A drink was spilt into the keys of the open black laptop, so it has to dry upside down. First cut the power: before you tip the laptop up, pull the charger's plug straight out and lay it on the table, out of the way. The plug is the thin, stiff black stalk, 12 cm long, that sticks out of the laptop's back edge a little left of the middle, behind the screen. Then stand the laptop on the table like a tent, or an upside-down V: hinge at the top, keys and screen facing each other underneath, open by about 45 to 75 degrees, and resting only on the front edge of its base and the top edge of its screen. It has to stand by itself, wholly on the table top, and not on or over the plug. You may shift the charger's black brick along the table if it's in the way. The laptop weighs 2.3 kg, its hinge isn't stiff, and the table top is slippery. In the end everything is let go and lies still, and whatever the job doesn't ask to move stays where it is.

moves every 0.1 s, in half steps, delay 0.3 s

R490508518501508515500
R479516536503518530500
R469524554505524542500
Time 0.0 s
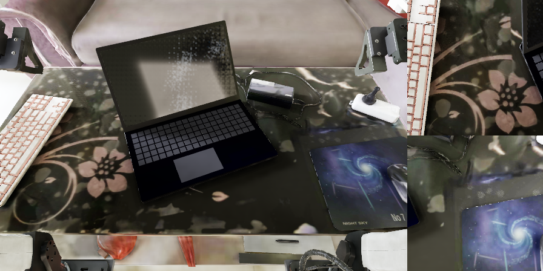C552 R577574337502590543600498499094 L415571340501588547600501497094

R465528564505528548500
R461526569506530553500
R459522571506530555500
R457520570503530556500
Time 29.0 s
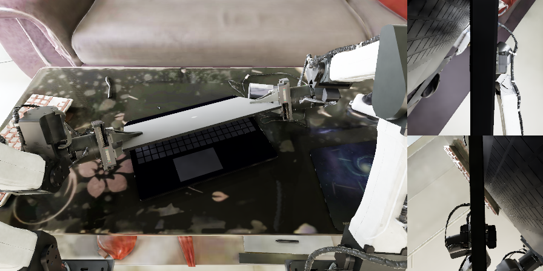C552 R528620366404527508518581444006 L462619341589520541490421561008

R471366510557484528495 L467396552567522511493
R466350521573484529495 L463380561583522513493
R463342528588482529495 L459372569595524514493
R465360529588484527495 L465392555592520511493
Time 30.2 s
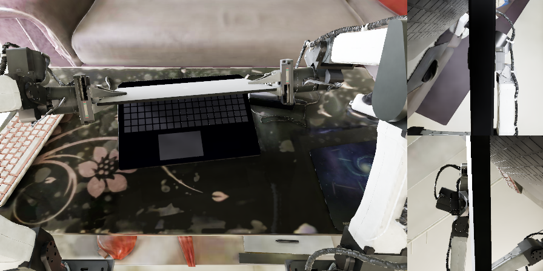C552 R523602367401515503511584447007 L454600356594520527502416555007

R473378535606486512493 L476402540603520499493
R477386536604488512493 L481408537601518499493
R482400533600490513493 L484420525595516499493
R486408532596490512492 L487426522591512498493
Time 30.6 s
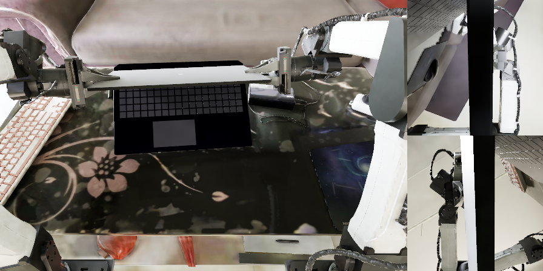C552 R521596368401514502511588454008 L452595361595519524505412548007

R490410533594492511493 L489428520591510498493
R490412533594492511493 L491430521591510496493
R492412535594492511493 L491430522591508496493
R492412535594494511493 L493428523591508496493
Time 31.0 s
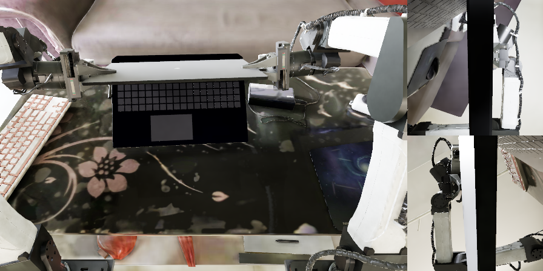C552 R520594368401513500511590457008 L450593362596518522507411545008

R494418536590494511493 L493432523589508498493
R497428532586494512493 L497438520582508499493
R497432530582494511493 L498442518576508499493
R498438528575496511493 L498448516572508498493
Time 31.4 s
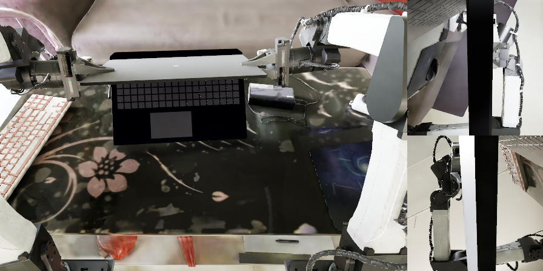C552 R519592369401512500512592462008 L449591363596516523506408540008

R498450524567496511493 L500456510564508500493
R500462518555496511493 L501468506551506500493
R500472516545496510493 L501476504541504499493
R499478514535496510493 L501482502531504499493
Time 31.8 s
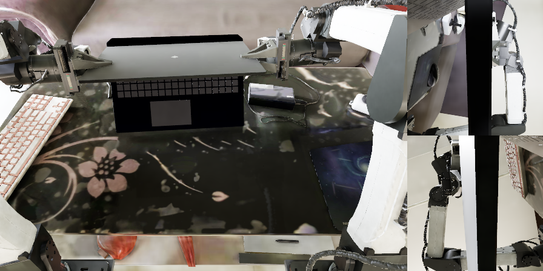C552 R519587370401512501511597477008 L449587365596512523506403524008

R499480512529498509493 L500484500523502499493
R499480512522498509492 L500486498517502498493
R500482510519498508492 L501488496513502497493
R501484506514498509492 L501490494509502496493
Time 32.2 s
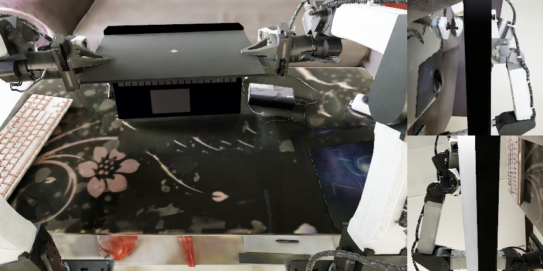C552 R519586371401511501511599488009 L449586366597511524508401513008

R501486502508498508492 L502492492503502497493
R502488500506498508492 L504496493
R502488500503500507492 L504498493
R502490499503500507492 L504498493497502495493
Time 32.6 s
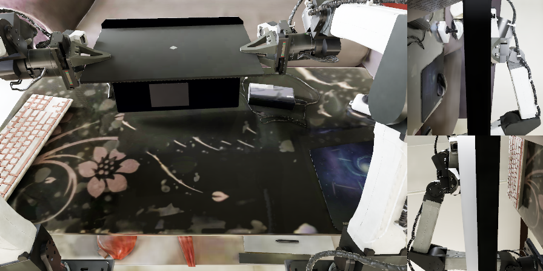C552 R518585372401510501510599494009 L448585367596510524509401507008

R502490499501498506492 L504498493497502495493
R500488498 L504498493495502495493
R500488498499498506492 L506498493493502494493
R500488498499498506492 L504498493493502494493
